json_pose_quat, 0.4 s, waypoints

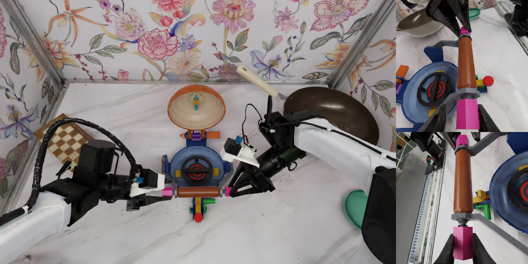R 234 -92 130, -37 73 -57, 86 2 -52, 22. L 233 80 127, 12 -89 -43, -98 -2 -21, 38. Camera 8 8 696, 58 -1 -81, 0 -100 1
{"right": {"position": [0.234, -0.092, 0.130], "rotation": [0.451, -0.692, -0.556, -0.097], "gripper": 0.022}, "left": {"position": [0.233, 0.080, 0.127], "rotation": [0.302, 0.565, -0.630, 0.439], "gripper": 0.038}}

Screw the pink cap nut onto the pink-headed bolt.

{"right": {"rotation": [0.448, -0.696, -0.554, -0.092], "gripper": 0.018}, "left": {"position": [0.226, 0.080, 0.127], "rotation": [0.435, 0.637, -0.555, 0.311], "gripper": 0.039}}
